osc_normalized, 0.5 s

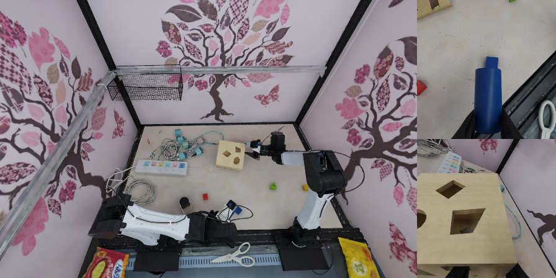R 420 -114 141, 35 90 -28, 88 -20 43, 40. L 67 15 117, 48 -46 -75, -68 -73 0, 28. Camera -139 85 884, 65 -1 -76, -2 -100 -1

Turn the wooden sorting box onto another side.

[-0.045, 0.004, -0.201, 0.052, 0.468, -0.105, 1.00, 0.000, 0.000, 0.000, 0.000, 0.000, 0.000, 1.00]
